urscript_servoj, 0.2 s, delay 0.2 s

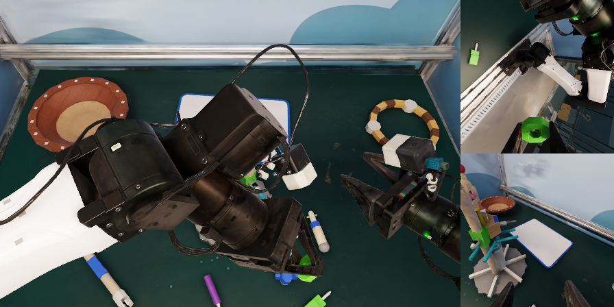R joints 5 38 34 -14 -31 -16, 261 -195 258, 77 58 -27, 62 -77 12, 49. L joints -59 91 98 -59 39 -46, 109 -79 306, -30 -73 -62, -31 -54 78, 29. Camera 4 10 703, 54 -1 -84, -1 -100 1
servoj([0.0860, 0.6571, 0.5975, -0.2454, -0.5412, -0.2826]) # right
rq_move(125) # right
servoj([-1.0276, 1.5940, 1.7102, -1.0341, 0.6814, -0.8069]) # left
rq_move(178) # left

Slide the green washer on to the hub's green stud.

servoj([0.1761, 0.6210, 0.7193, -0.2559, -0.7089, -0.3826]) # right
rq_move(122) # right
servoj([-0.7921, 1.5128, 1.7009, -0.7940, 1.0271, -0.6289]) # left
rq_move(255) # left
